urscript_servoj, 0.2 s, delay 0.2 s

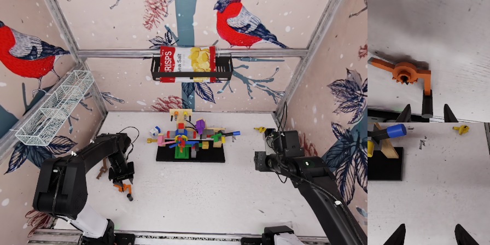R joints 7 55 59 -57 5 5, 256 -289 211, 60 0 -80, -1 -100 0, 56. L joints -4 92 60 -69 6 -23, 218 272 61, -21 -8 -97, 33 -94 1, 36. Camera -120 -6 802, 70 4 -72, 3 -100 -2
servoj([0.1221, 0.9631, 1.0303, -0.9882, 0.0874, 0.0889]) # right
rq_move(100) # right
servoj([-0.0644, 1.6044, 1.0477, -1.2100, 0.0971, -0.3994]) # left
rq_move(154) # left

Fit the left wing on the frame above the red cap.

servoj([0.1226, 0.9442, 1.0371, -1.0176, 0.0828, 0.0879]) # right
rq_move(97) # right
servoj([-0.0649, 1.6112, 1.0490, -1.2311, 0.0987, -0.3994]) # left
rq_move(157) # left
